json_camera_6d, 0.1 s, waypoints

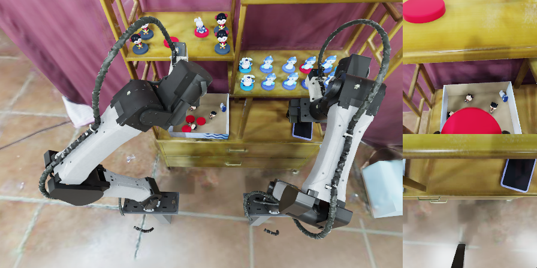R 315 -58 643, 3 7 100, 100 1 -3, 93. L -48 -145 582, 6 -55 83, 100 6 -3, 43. Camera 839, -2 -52 -85
{"right": {"position": [0.315, -0.058, 0.643], "rotation": [0.009, -0.998, 0.070, 1.000, 0.008, -0.026], "gripper": 0.093}, "left": {"position": [-0.048, -0.145, 0.582], "rotation": [0.032, -0.834, -0.550, 0.998, 0.058, -0.030], "gripper": 0.043}}

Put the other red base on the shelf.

{"right": {"position": [0.315, -0.058, 0.643], "rotation": [0.009, -0.998, 0.069, 1.000, 0.007, -0.026], "gripper": 0.093}, "left": {"position": [-0.044, -0.201, 0.525], "rotation": [0.101, -0.833, -0.544, 0.978, 0.184, -0.099], "gripper": 0.041}}
